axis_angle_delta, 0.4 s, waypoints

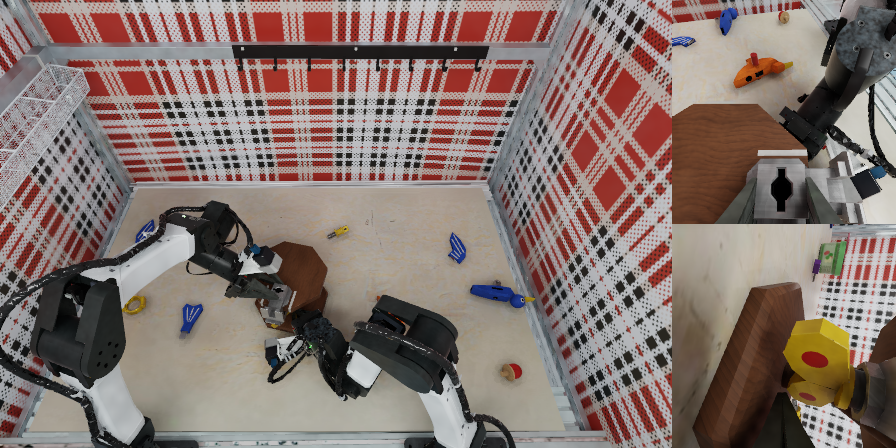R 300 23 28, 78 52 -35, 28 21 94, 0. L 291 58 155, -21 -81 -54, -97 24 1, 30. Camera -124 -61 876, 64 -1 -77, -1 -100 1

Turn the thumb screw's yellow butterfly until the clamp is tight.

right position: -2.5 -1.0 2.0; rotation: 0.38 -0.24 -0.89 6.5
left rotation: 0.66 -0.32 0.68 0.4; gripper: 0.0
